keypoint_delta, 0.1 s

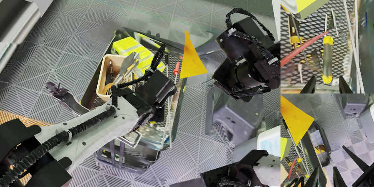R 296 447 280, 15 93 34, 80 9 -59, 24. L 114 580 253, 35 86 37, 94 -31 -15, 39. Camera 639, 12 88 47, 99 -13 0

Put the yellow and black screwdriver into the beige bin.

R499501502496500501503500496 L502505500497501500505498499
